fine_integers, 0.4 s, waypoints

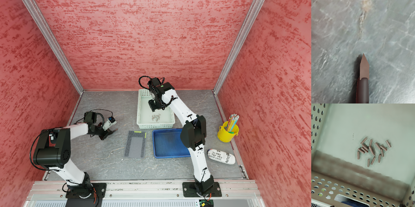R 425 -68 170, 28 12 -95, 40 -92 0, 56. L 340 242 16, 34 -43 -83, -77 -63 2, 9. Camera -133 -58 888, 64 -1 -77, -1 -100 0
42523,-6839,17045,-29794,-6188,-4651,5634,33954,24162,1625,25187,-11833,7474,948

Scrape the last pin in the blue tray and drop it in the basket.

42514,-6844,17042,-29789,-6200,-4620,5638,34271,24118,1504,25140,-11851,7673,3438
